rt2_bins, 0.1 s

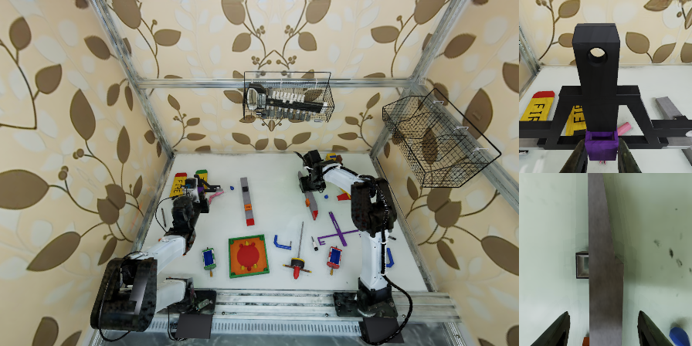R 465 -171 47, 31 5 -95, 17 -99 1, 55. L 365 296 162, 96 -1 -29, 0 -100 0, 24. Camera -124 31 871, 64 3 -77, 2 -100 -2

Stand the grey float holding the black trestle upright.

0 128 128 125 128 128 128 106 128 128 128 128 128 128 255
